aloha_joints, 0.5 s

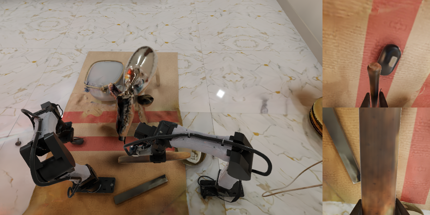R joints 69 95 81 -68 -5 -25, 101 10 155, -4 17 -98, 100 9 -3, 38. L joints 34 83 57 -62 -1 -69, 200 446 104, 2 6 -100, 97 23 4, 10. Camera -145 -31 928, 55 2 -83, 3 -100 -1
[0.594, 1.443, 0.993, -1.075, -0.026, -1.207, 0.11, 1.208, 1.663, 1.420, -1.187, -0.092, -0.436, 0.41]

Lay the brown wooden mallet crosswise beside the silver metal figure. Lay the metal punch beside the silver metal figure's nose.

[0.282, 1.355, 0.854, -1.079, -0.041, -1.540, 0.00, 1.311, 1.842, 1.490, -1.062, -0.035, -0.257, 0.00]
